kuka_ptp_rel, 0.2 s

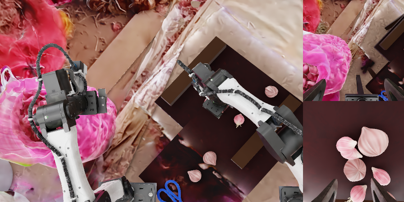R joints 43 130 102 -65 0 -7, 309 -22 49, -4 -3 -100, 77 -64 -1, 53. L joints 14 78 97 -85 5 12, 272 361 323, 42 1 -91, 1 -100 0, 94. Camera 5 -15 1280, 25 19 -95, 3 -98 -19

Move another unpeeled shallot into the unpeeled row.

R: PTP_REL {A1 0.10, A2 0.73, A3 -1.58, A4 2.32, A5 0.17, A6 0.23}
